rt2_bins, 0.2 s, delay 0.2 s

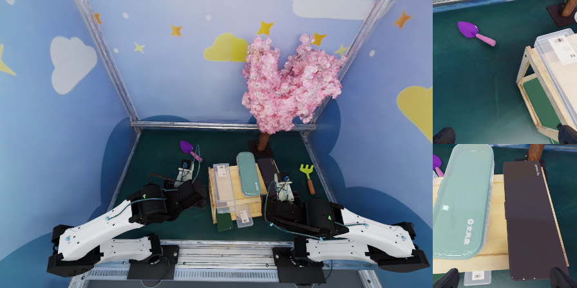R 154 -163 283, 76 7 -64, 10 -99 1, 85. L 177 150 302, 73 -12 -68, -17 -98 -1, 91. Camera -123 57 899, 64 -1 -77, 1 -100 2

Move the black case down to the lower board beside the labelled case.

0 127 122 127 131 126 129 22 128 128 128 128 128 128 1
